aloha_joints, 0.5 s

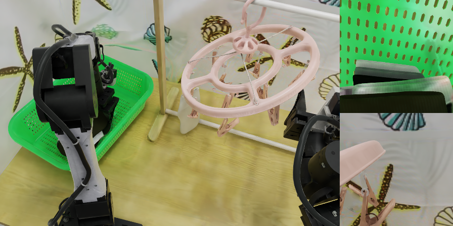R joints 30 29 20 20 31 -2, 265 -175 309, 99 -2 17, -1 -100 -7, 55. L joints 22 105 75 -62 1 28, 301 352 56, -3 -1 -100, -11 -99 1, 78. Camera -222 12 780, 62 14 -77, 24 -97 1
[0.380, 1.837, 1.308, -1.075, 0.011, 0.492, 0.85, 0.521, 0.510, 0.354, 0.345, 0.540, -0.028, 0.60]

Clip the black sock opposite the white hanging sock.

[0.380, 1.837, 1.308, -1.075, 0.011, 0.492, 0.73, 0.343, 0.732, 0.379, 0.552, 0.244, 0.074, 0.61]
